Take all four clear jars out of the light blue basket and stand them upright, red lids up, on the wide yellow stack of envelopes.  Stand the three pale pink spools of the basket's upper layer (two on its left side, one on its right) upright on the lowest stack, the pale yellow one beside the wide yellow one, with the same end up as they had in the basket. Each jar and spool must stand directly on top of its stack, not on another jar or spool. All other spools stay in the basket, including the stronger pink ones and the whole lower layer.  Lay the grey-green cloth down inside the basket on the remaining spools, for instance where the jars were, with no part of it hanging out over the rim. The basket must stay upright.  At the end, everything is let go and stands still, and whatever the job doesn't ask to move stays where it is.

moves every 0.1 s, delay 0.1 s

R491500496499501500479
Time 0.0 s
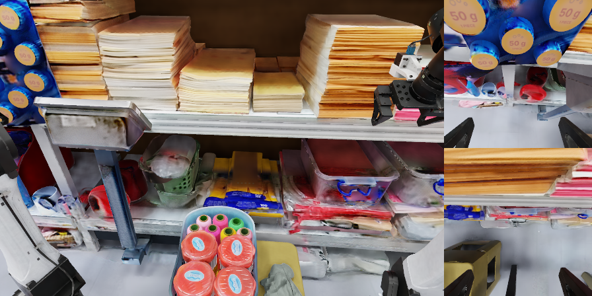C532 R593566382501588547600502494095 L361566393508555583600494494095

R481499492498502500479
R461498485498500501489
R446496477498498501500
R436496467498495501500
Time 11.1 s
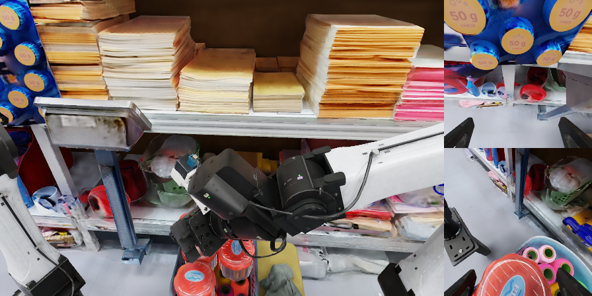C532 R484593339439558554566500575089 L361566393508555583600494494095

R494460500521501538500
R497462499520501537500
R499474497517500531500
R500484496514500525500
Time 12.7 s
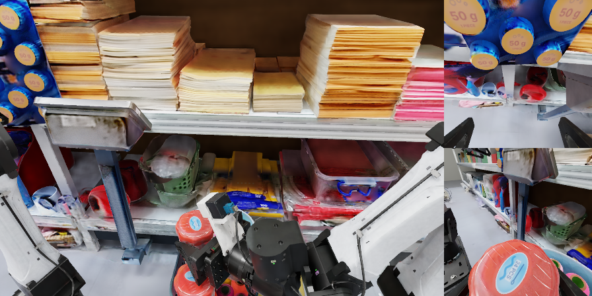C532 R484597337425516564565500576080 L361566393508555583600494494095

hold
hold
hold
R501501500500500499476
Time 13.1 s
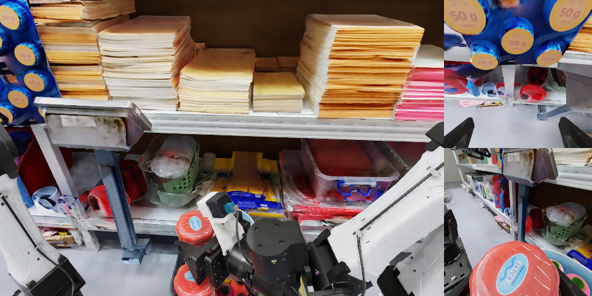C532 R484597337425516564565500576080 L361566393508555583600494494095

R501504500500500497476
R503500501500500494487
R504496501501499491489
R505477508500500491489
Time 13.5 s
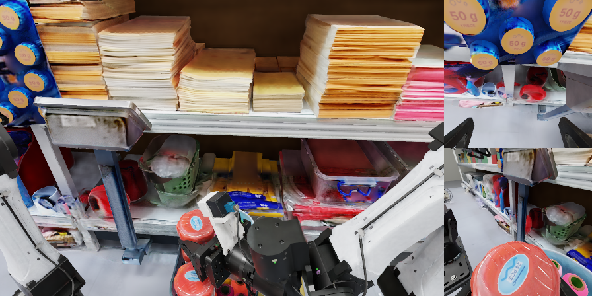C532 R485597337425517564565499576068 L361566393508555583600494494095

R503459514500501492489
R503440525499503496490
R506435534499505497490
R509440542499506495490
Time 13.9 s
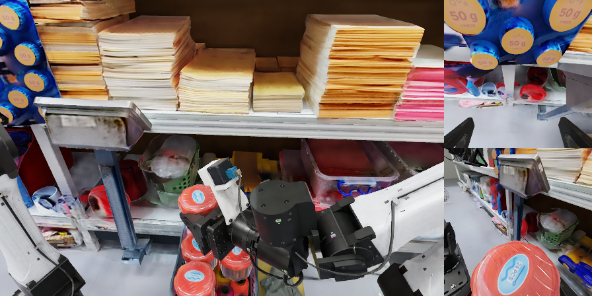C532 R487581342427517566567499574068 L361566393508555583600494494095

R510445546499506494490
R511449550498506494490
R512449552498505496490
R512451555498505497490
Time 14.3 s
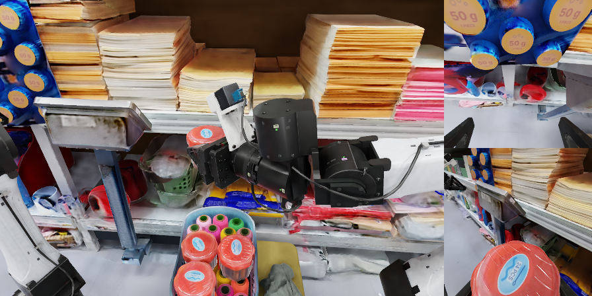C532 R491559359435516574575499566068 L361566393508555583600494494095

R510456558498505497490
R506463561498504497490
R504466563498504497490
R500471565499502498490
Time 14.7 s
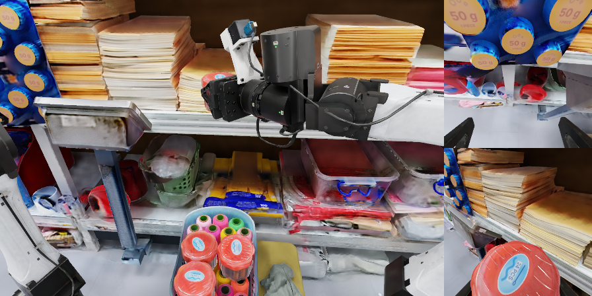C532 R498540384446516583584500555068 L361566393508555583600494494095

R497475567500500499490
R491487571
R487495574499497499490
R483503577498496499490
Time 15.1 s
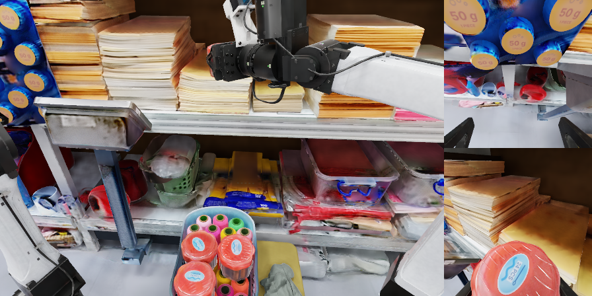C532 R498534408451516586587500550068 L361566393508555583600494494095

R483507579498495499490
R485507579498496500490
R486506580499497500490
R489506566501497501490
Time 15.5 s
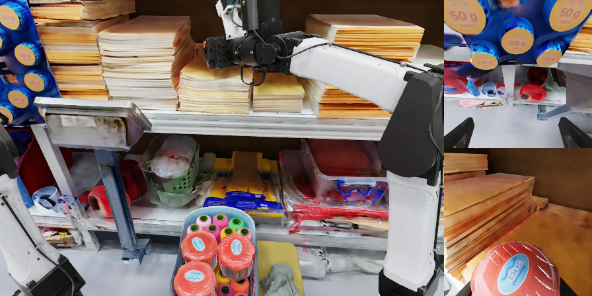C532 R494536436451517586587500549068 L361566393508555583600494494095

R491509553502498501490
R495514530
R497512517
R499506507
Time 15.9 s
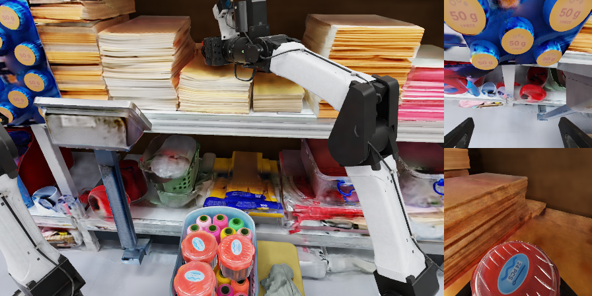C532 R492540449451517586587500549068 L361566393508555583600494494095

R500502506
R501502505
R501502505
R501502505
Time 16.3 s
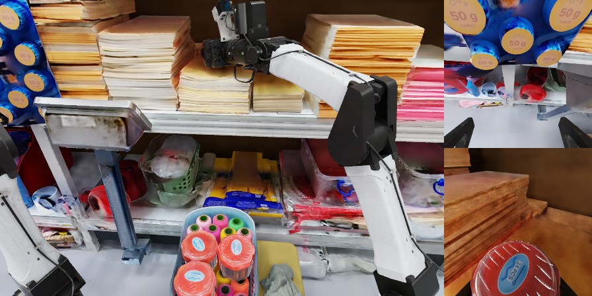C532 R492541449451516585587500550068 L361566393508555583600494494095

R501501505
R501501504
R500502504
R499502503
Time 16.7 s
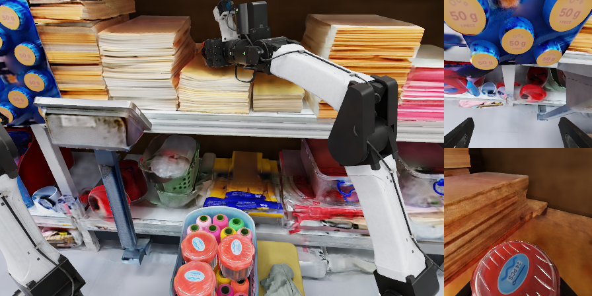C532 R493540450450516585586500551068 L361566393508555583600494494095

R498502502
R498503502
R499503502
hold
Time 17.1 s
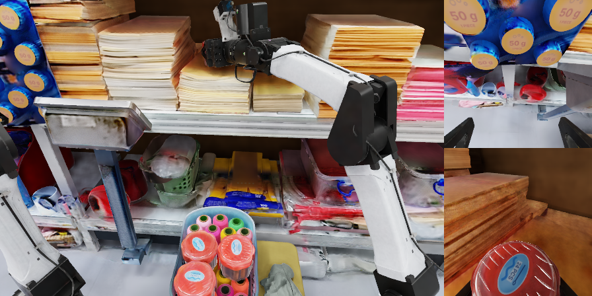C532 R492541450450515585586500551068 L361566393508555583600494494095

hold
hold
hold
R500499500499500500517
R500498500500500500517
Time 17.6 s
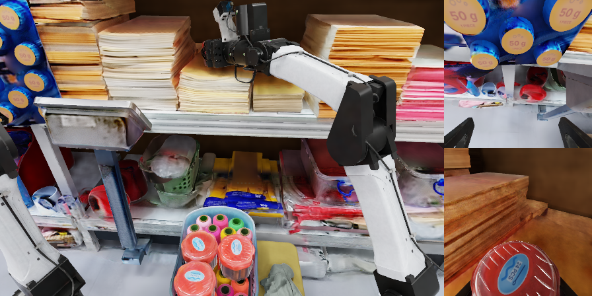C532 R492541450450515585586500551069 L361566393508555583600494494095

R504496493500500500513
R508496485
R514496464498499497500
R521485443499498496500
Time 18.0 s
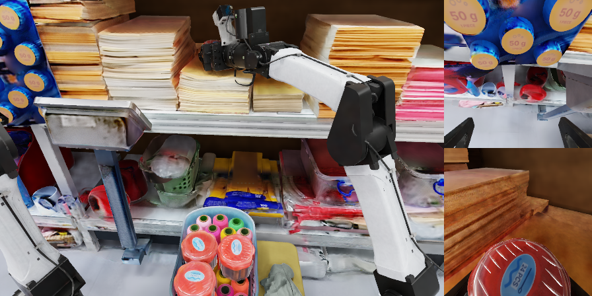C532 R493546450450518585586501551084 L361566393508555583600494494095

R520478419499494491500
R513478408499490488500
R501492403497485483500
R496511405495482478500
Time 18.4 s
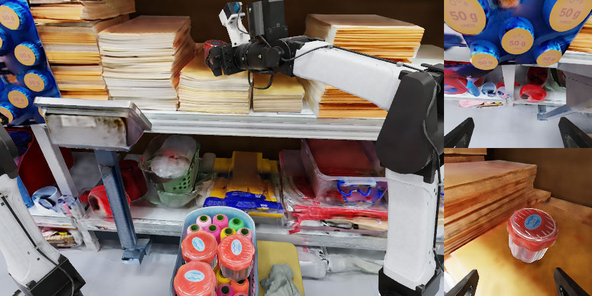C532 R497541429446523581583495556084 L361566393508555583600494494095

R494534411492479471500
R493550415490477467500
R494559418490474464490
R497561419490472463490
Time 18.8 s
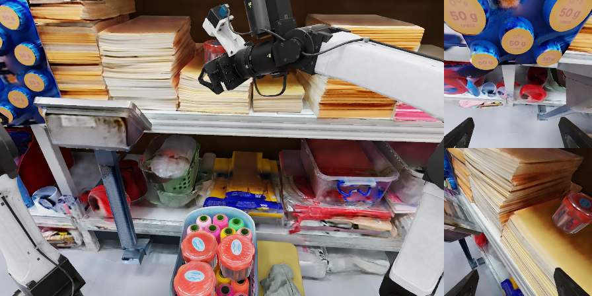C532 R493546403438540567565479573082 L361566393508555583600494494095

R502559420491470463494
R506556420491468463500
R512553420492466464500
R516551420491465465500
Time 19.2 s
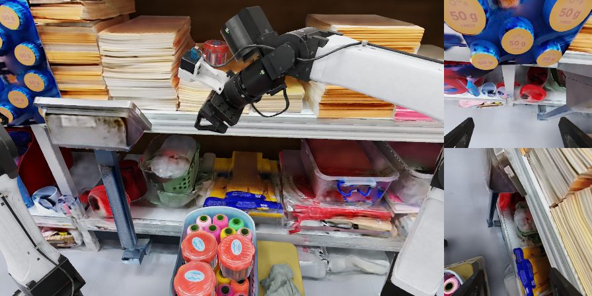C532 R489562382439566545531468590074 L361566393508555583600494494095

R521548421491464466500
R525547422490463466500
R529545424489462466500
R532543426489462467500
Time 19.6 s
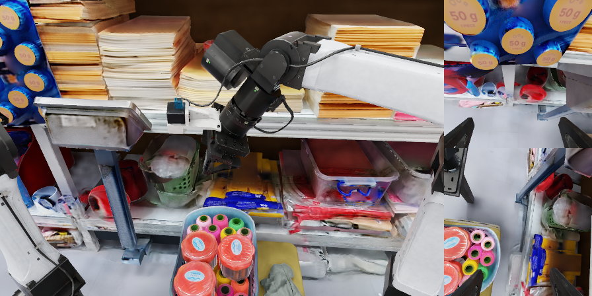C532 R490575360451585520488471595074 L361566393508555583600494494095

R535541431489463470500
R536540435489465473500
R534545448490473477500
R531551459491481481500
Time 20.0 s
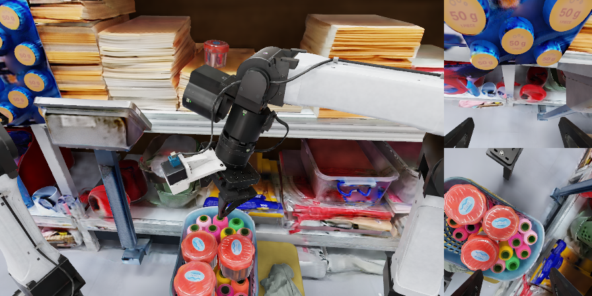C532 R495587342470595500450484585074 L361566393508555583600494494095

R529545472492489485500
R525534480494495489500
R517516486495497493500
R513506488496498496500
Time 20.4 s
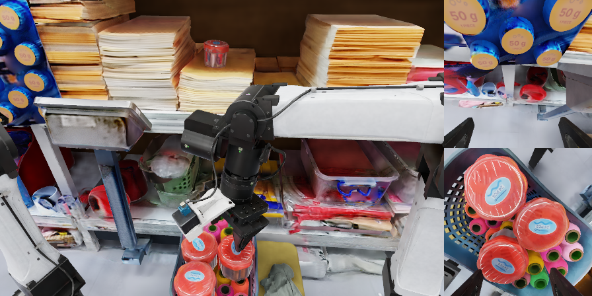C532 R500601336484598493440496580074 L361566393508555583600494494095

R512501488497498496500
R513501488496499496500
R515502488496499495500
R515502488496499495500
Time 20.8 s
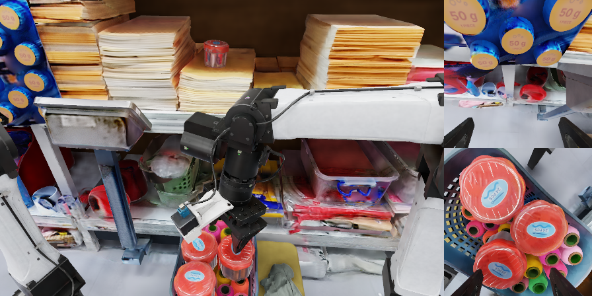C532 R499602336482598493439495579074 L361566393508555583600494494095

R515501489497499495500
R512498491498499496500
R508497494
R505496498
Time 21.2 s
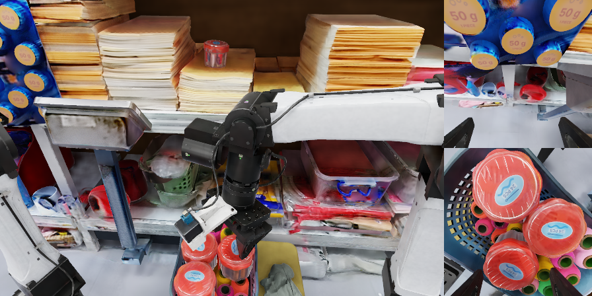C532 R502603334487599490438500579074 L361566393508555583600494494095

R502498499
R501499500
hold
hold
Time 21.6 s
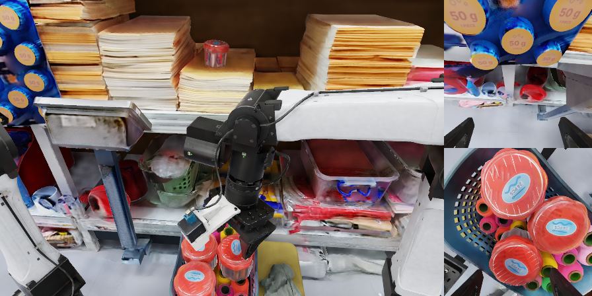C532 R503602333487599490438500579074 L361566393508555583600494494095

R497505501500500501500
R495511502501499503500
R495515501
R494515502501499503500
R494510502501499503500
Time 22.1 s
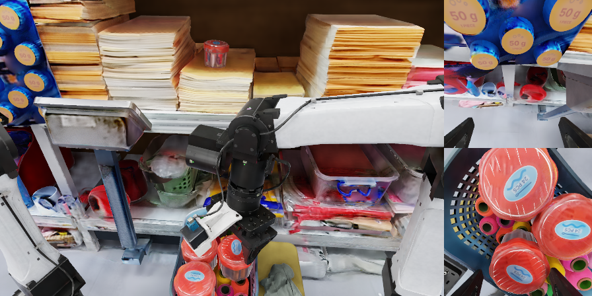C532 R504606332488599489438502579074 L361566393508555583600494494095

R495508502501499502500
R497506501
R496502501
R495501502
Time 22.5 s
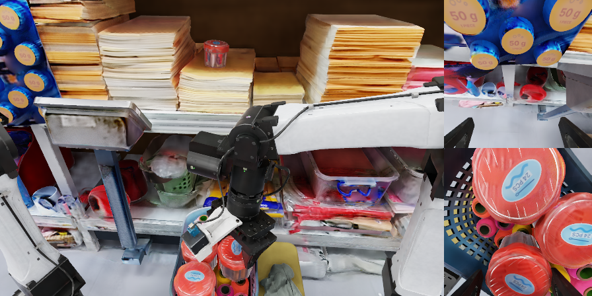C532 R504608332488599489438501579074 L361566393508555583600494494095

R496500502
R496500502
R496500502
R496501501
R497501501
hold
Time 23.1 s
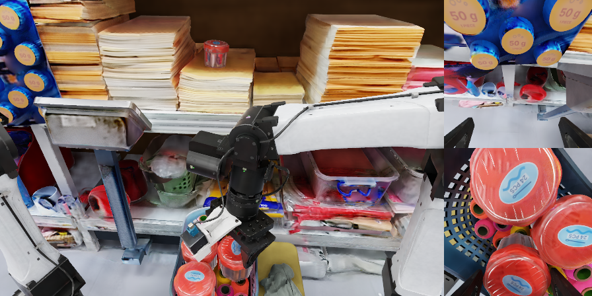C532 R504608333487599490438500578074 L361566393508555583600494494095

hold
hold
hold
hold
R502501500499500499482
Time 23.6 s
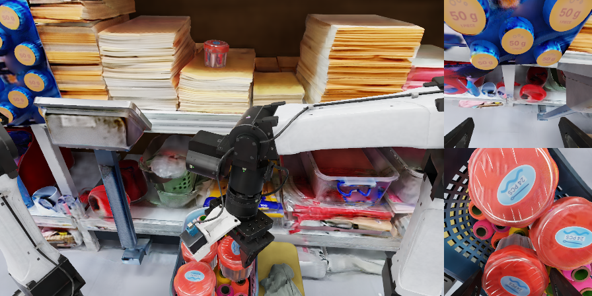C532 R503608333486599490437499578074 L361566393508555583600494494095

R502501499499501499482
R504497497499501498489
R506492495499502497489
R507482491498502496489
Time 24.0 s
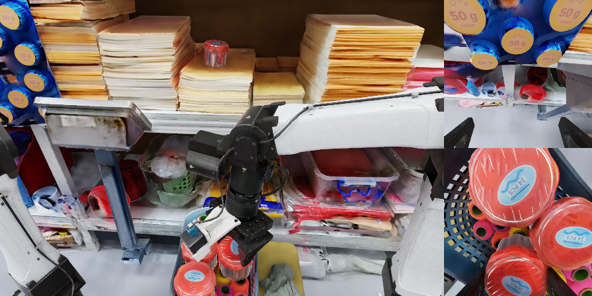C532 R503608333486599490437500578067 L361566393508555583600494494095

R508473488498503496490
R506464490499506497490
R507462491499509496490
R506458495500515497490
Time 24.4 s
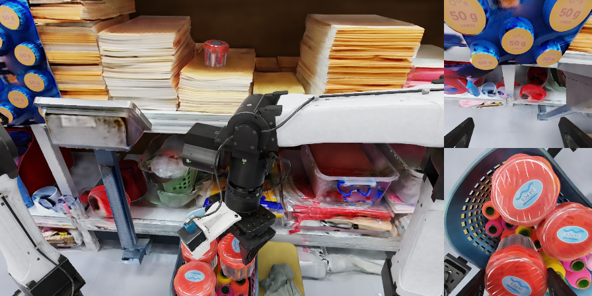C532 R504601330488599489438502578067 L361566393508555583600494494095

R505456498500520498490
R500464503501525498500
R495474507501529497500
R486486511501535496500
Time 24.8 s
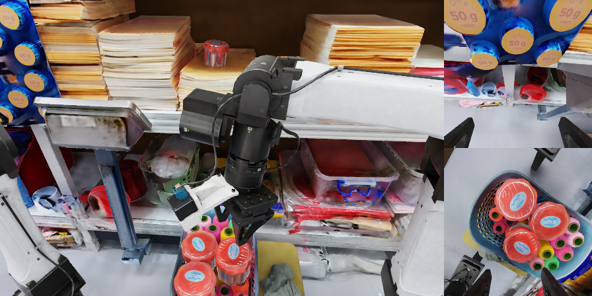C532 R502586329483598492454500589056 L361566393508555583600494494095

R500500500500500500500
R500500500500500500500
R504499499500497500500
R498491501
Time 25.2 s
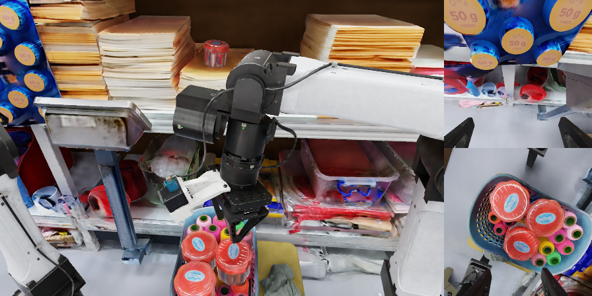C532 R501587329486599492460502592056 L361566393508555583600494494095

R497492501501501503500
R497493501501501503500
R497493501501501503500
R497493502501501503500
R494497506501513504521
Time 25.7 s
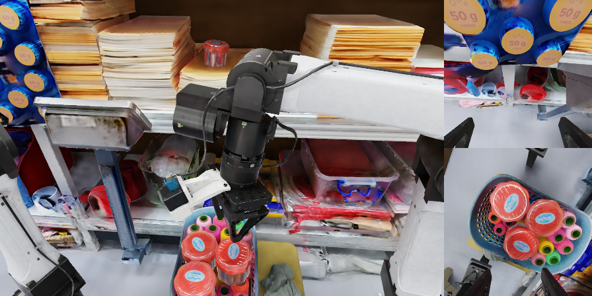C532 R501586329485599492460501592056 L361566393508555583600494494095

R491502509501525504521
R491513513501540504512
R493523516501550503500
R497531515501551502500
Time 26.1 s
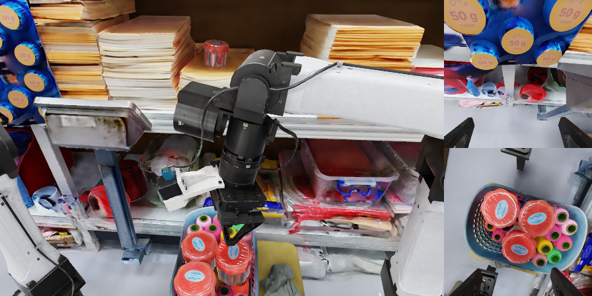C532 R500589330481598496488501599077 L361566393508555583600494494095

R498531515501548503500
R501527511502534502500
R504522507502522501500
R502513505503512501500
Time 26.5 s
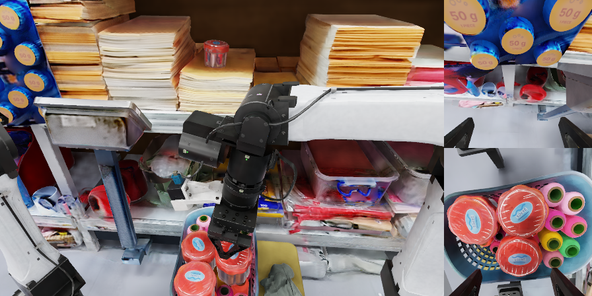C532 R501599332483598502524503597077 L361566393508555583600494494095

R501506505503507501500
R499502505503504501500
R500501505503503501500
R501501505503502500500
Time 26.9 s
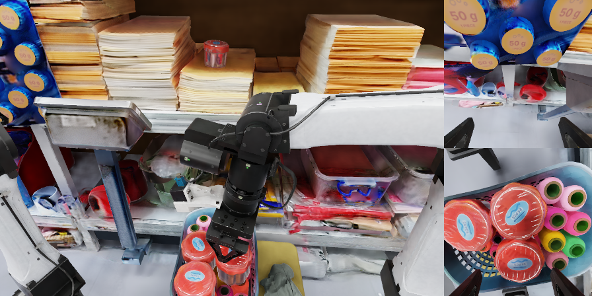C532 R501600332482598502528503596077 L361566393508555583600494494095

R501501505503502500500
R502502504
R502502502
R501501501
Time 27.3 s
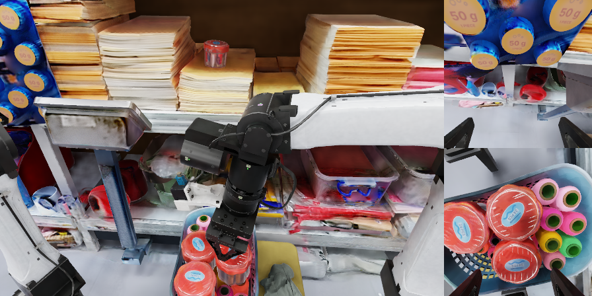C532 R501600333482598505530501595077 L361566393508555583600494494095

hold
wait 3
R500504498
R500509497499499499500
R500514497
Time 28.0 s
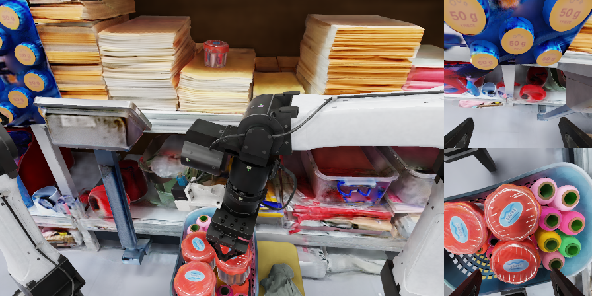C532 R501601333482598506530500595077 L361566393508555583600494494095

R500517498
R500518499
R499517499
R500513499499500500500
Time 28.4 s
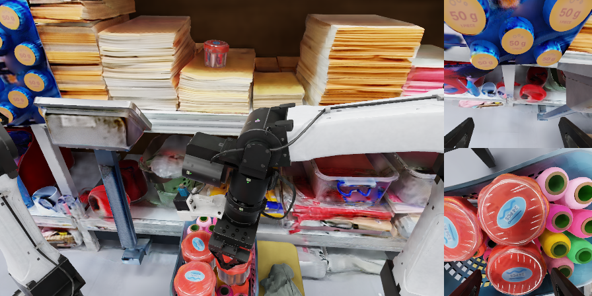C532 R502606332484599505529500596077 L361566393508555583600494494095

R500509499
R500505499
R500503499
hold
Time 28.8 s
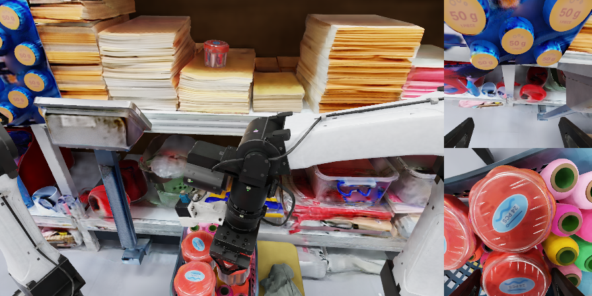C532 R503609332484599505529500596077 L361566393508555583600494494095

hold
hold
hold
R502500499499500499479
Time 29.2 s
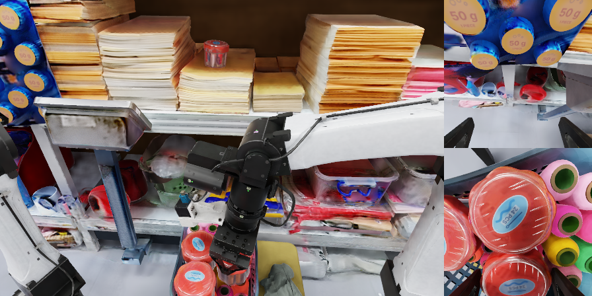C532 R502609332484599505529500596077 L361566393508555583600494494095

R503500499499500498479
R505496497499500497488
R507491495499500496489
R508481492499501496489
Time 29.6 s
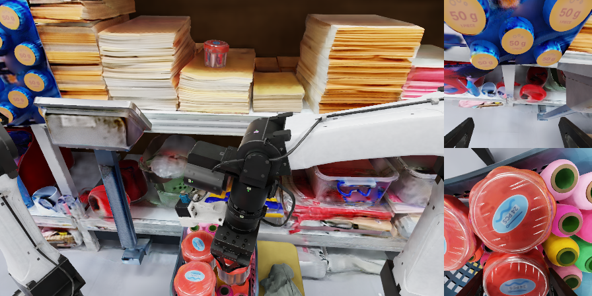C532 R503609332484599505530500596067 L361566393508555583600494494095

R508471489499500497490
R506464489
R507461490500500498490
R506457494
